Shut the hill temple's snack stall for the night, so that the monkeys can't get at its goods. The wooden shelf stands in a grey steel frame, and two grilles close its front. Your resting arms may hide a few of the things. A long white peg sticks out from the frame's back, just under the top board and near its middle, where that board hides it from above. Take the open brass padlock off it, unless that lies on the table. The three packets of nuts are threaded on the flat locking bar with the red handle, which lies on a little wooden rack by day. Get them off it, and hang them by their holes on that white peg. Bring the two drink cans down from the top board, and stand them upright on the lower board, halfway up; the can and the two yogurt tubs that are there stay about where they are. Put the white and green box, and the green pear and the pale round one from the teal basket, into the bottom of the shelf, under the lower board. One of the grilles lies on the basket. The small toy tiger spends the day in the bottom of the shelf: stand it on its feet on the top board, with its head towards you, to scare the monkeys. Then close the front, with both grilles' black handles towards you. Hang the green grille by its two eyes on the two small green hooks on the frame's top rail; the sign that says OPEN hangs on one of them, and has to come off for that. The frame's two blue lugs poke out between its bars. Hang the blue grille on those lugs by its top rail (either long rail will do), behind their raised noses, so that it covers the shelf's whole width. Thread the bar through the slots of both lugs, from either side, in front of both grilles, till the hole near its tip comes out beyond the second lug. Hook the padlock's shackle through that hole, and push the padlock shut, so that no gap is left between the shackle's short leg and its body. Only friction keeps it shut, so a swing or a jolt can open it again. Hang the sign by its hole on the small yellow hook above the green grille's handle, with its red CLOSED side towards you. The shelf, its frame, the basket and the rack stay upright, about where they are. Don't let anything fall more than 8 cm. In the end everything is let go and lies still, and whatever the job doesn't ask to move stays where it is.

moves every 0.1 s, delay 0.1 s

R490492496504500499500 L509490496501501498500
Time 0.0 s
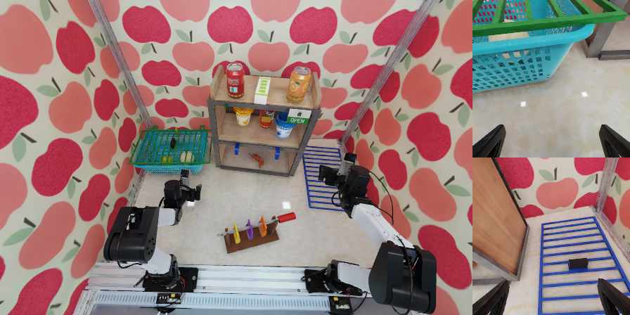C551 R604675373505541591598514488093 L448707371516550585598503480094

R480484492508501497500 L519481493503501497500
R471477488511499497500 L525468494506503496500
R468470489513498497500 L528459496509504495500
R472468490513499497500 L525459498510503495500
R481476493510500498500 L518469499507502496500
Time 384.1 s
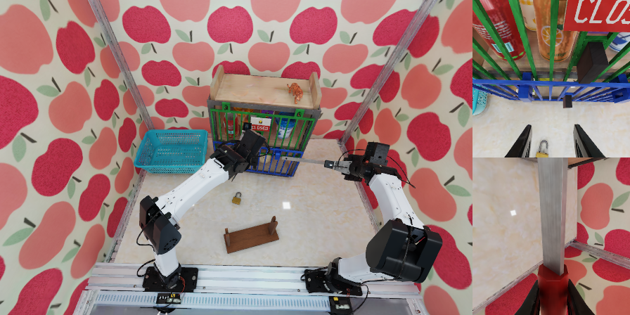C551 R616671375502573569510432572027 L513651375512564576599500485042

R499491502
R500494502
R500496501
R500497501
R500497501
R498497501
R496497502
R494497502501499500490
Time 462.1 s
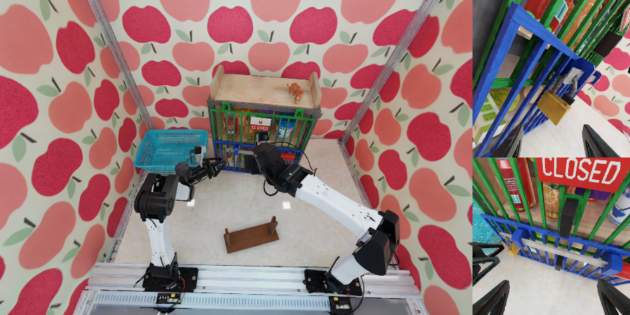C551 R523651370482550584598501520093 L487679385584494553543447427059

R528487489506494502500 L501492494489493494500
R527486488507495502500 L500492494489493494500
R529490487507494502500 L500494493488493494500
R539496483507494501500 L501495491486492493500
R530492487506496501500 L501494492489494494500
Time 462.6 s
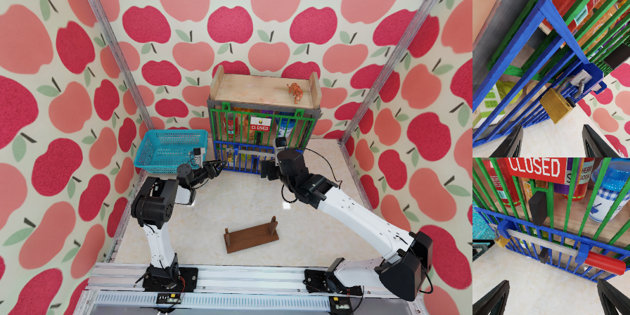C551 R539651364478546586597500525093 L487679384578499563546433442059

R527488487507495502500 L501492492489493493500
R528491487507495502500 L500491492489492492500
R532499484506495501500 L501490490489492492500
R537497483507496501500 L501487491489490489534
R535496482508495501500 L499486493488488487534
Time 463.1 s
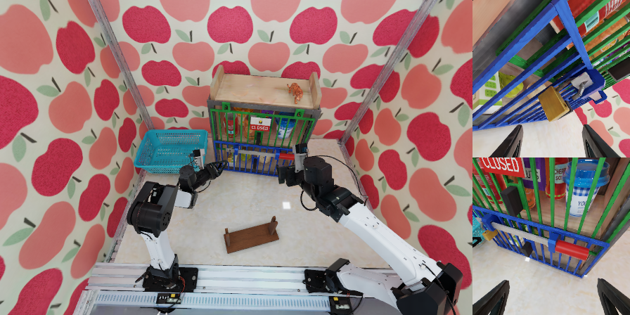C551 R552649360477541588597500526093 L488678383572502570546424455068

R523497486506495501500 L499489494491490489517
R519498486506495500500 L498489495492489486500
R517500487505495500500 L498489496493488484500
R514503489504495500500 L499489495495490486500
R516497492504498500500 L499487495495489484500
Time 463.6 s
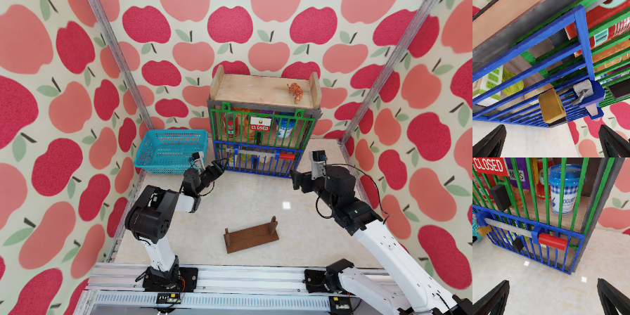C551 R563650355475536590596500527093 L489677383562503579541413472093

R512493494504499501500 L497487496496488484500
R512494495504500501500 L497488495496490485500
R508497495503500500500 L498487495495489483500
R503500496 L497487496494487481500
R500501497 L500488496493485479500
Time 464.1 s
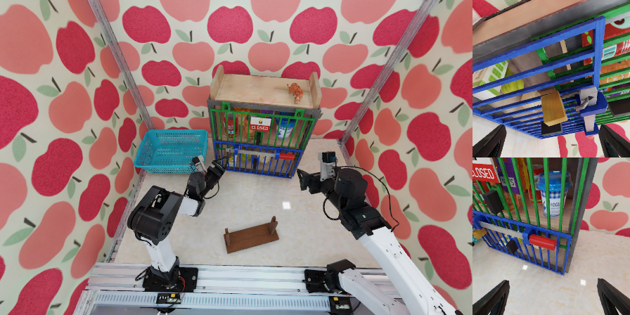C551 R568648354476533591597500525093 L489678383551503586530406486093

R500501497 L500487498493484478500
R500501497 L499485499494486479500
R501501497 L499483500496487481500
R500501497 L499482500497489484500
R500501497 L501479500499493486500
